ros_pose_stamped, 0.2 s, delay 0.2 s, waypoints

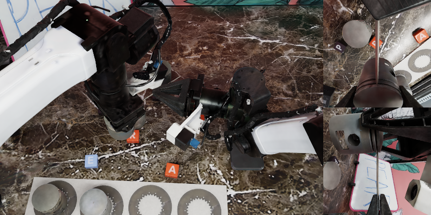R 342 20 155, 22 98 -1, 8 -1 100, 2. L 283 101 159, -1 3 -100, -77 -64 -1, 57. Camera 5 0 713, 48 2 -88, 1 -100 -2
right_pose: {position: {x: 0.3422, y: 0.0203, z: 0.1553}, orientation: {x: 0.105, y: 0.703, z: 0.702, w: 0.050}}
right_gripper: {position: 0.0022}
left_pose: {position: {x: 0.2831, y: 0.1009, z: 0.1593}, orientation: {x: -0.905, y: 0.426, z: 0.010, w: 0.012}}
left_gripper: {position: 0.0575}

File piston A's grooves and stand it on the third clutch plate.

right_pose: {position: {x: 0.3413, y: 0.0204, z: 0.1544}, orientation: {x: 0.104, y: 0.703, z: 0.702, w: 0.052}}
right_gripper: {position: 0.0000}
left_pose: {position: {x: 0.2806, y: 0.0974, z: 0.1593}, orientation: {x: -0.647, y: 0.762, z: 0.011, w: 0.003}}
left_gripper: {position: 0.0169}
